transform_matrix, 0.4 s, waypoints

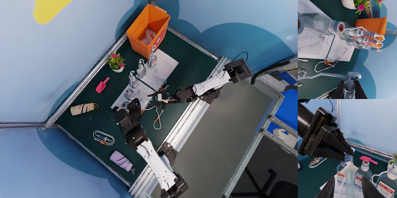R 280 66 235, 76 65 -2, 65 -76 2, 40. L 336 117 240, 43 -69 -58, 38 -44 81, 17. Camera 211 167 941, 11 -14 -98, -80 -60 0
right matrix: 0.003 0.646 0.763 0.280 0.023 -0.763 0.646 0.066 1.000 0.016 -0.017 0.235; gripper: 0.040
left matrix: 0.819 0.376 0.434 0.336 0.570 -0.443 -0.692 0.117 -0.068 0.814 -0.577 0.240; gripper: 0.017

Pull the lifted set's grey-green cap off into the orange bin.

right matrix: 0.001 0.646 0.763 0.279 0.021 -0.763 0.646 0.065 1.000 0.015 -0.014 0.236
left gripper: 0.000
